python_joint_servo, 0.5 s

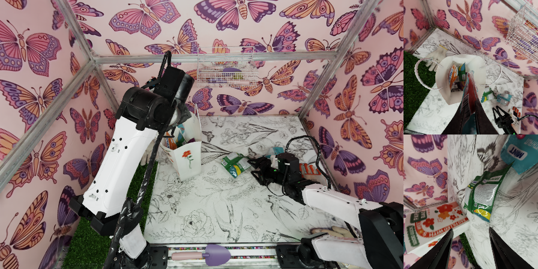R joints 15 79 28 13 -21 76, 326 -155 99, 63 54 -56, -44 -35 -83, 62. L joints -33 103 138 -88 -24 -54, 357 159 397, 69 4 -73, 37 -88 30, 14. Camera -52 69 798, 64 0 -77, -1 -100 -1
right.servo_j([0.267, 1.375, 0.489, 0.232, -0.360, 1.321])
right.gripper.move(0.062)
left.servo_j([-0.573, 1.796, 2.415, -1.535, -0.416, -0.934])
left.gripper.move(0.014)

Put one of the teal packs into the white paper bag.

right.servo_j([0.244, 1.640, 0.339, 0.766, -0.317, 1.284])
right.gripper.move(0.055)
left.servo_j([-0.499, 1.766, 2.106, -1.310, -0.416, -0.839])
left.gripper.move(0.010)
